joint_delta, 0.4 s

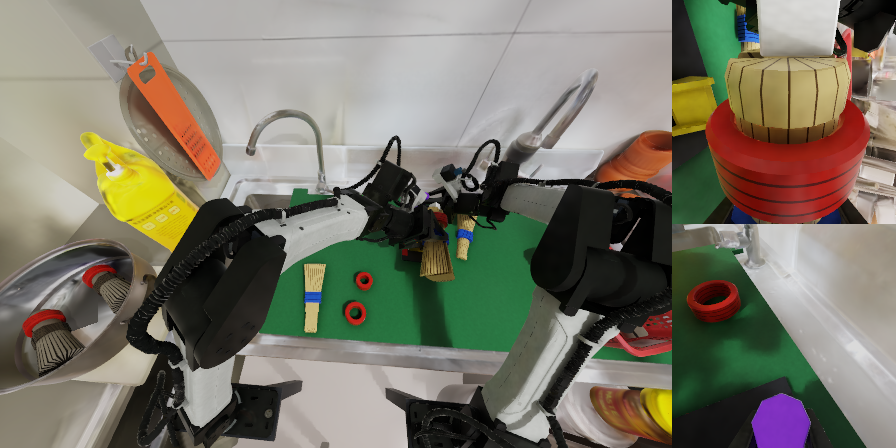R joints -15 132 91 -25 -63 -63, 505 -212 58, 42 81 -42, 89 -46 0, 26. L joints -39 121 88 -11 45 -48, 341 -195 116, -5 -87 -50, -15 -49 86, 47. Camera 78 -2 556, 55 7 -83, 7 -100 -3

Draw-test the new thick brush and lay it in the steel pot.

R500500500500500501474 L500518488489502466454
